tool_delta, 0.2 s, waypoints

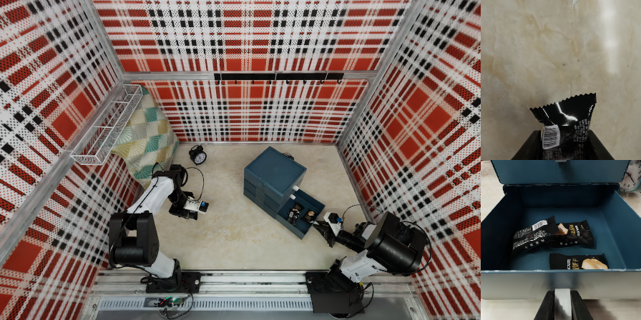R 341 856 336, -70 37 61, 67 2 74, 14. L -226 803 370, 16 99 -5, -23 -2 -97, 40. Camera 895, 0 77 64, 100 0 0

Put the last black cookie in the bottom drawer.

R500500500500500500486 L502499492501501499498
